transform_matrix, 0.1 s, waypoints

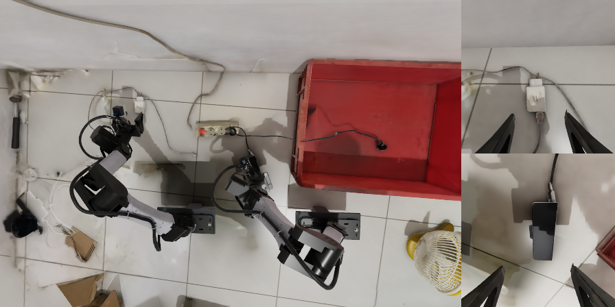R 154 16 118, 11 8 -99, 35 -94 -4, 81. L 413 507 81, 75 -6 -66, -7 -100 1, 62. Camera 349 -30 1201, -8 12 -99, 0 -99 -12
right matrix: 0.930 0.352 0.109 0.154 0.344 -0.935 0.080 0.016 0.130 -0.037 -0.991 0.118; gripper: 0.081
left matrix: 0.660 -0.072 0.748 0.413 -0.040 -0.997 -0.060 0.507 0.750 0.010 -0.661 0.081; gripper: 0.062

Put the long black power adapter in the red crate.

right matrix: 0.929 0.352 0.118 0.153 0.348 -0.936 0.050 0.010 0.128 -0.005 -0.992 0.104; gripper: 0.082
left matrix: 0.661 -0.073 0.747 0.413 -0.040 -0.997 -0.061 0.507 0.749 0.011 -0.662 0.081; gripper: 0.061
